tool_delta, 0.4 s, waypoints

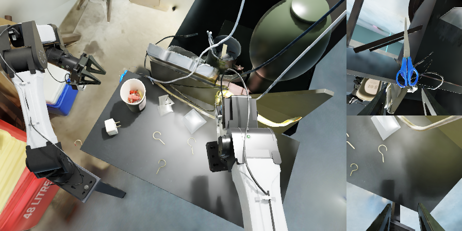R 132 647 133, 5 99 13, 99 -6 13, 43. L -269 834 469, 89 38 -27, 13 35 93, 55. Camera 807, 0 93 35, 100 0 0

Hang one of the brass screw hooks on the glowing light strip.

R555423625507471452499 L500500500500500500501
